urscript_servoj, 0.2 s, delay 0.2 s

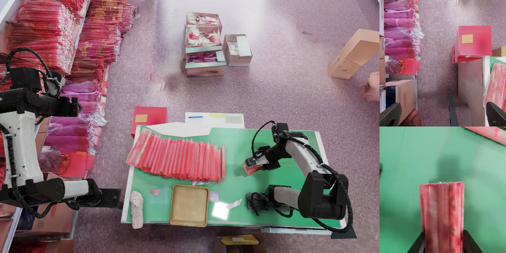R joints -2 73 40 -64 -19 -112, 152 -336 63, -11 32 -94, 94 33 0, 38. L joints 14 77 98 -83 5 12, 275 437 315, 48 2 -88, 1 -100 -2, 94. Camera -126 -25 967, 46 0 -89, 2 -100 1
servoj([-0.0345, 1.2799, 0.6923, -1.1163, -0.3259, -1.9601]) # right
rq_move(152) # right
servoj([0.2414, 1.3379, 1.7068, -1.4483, 0.0921, 0.2130]) # left
rq_move(0) # left

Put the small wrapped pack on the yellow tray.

servoj([-0.0490, 1.2549, 0.7096, -1.1607, -0.3180, -1.9669]) # right
rq_move(170) # right
